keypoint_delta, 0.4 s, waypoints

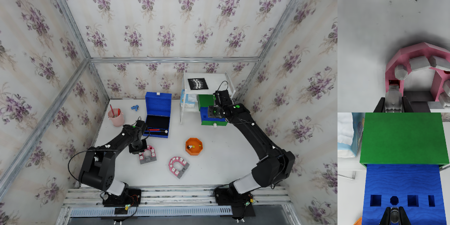R 275 627 522, 3 77 64, 100 -1 -4, 10. L -169 824 353, 0 100 0, 97 0 25, 19. Camera 882, 1 77 63, 100 -1 0

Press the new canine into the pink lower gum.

R501498498505498502494498502 L500500500496500499504500501
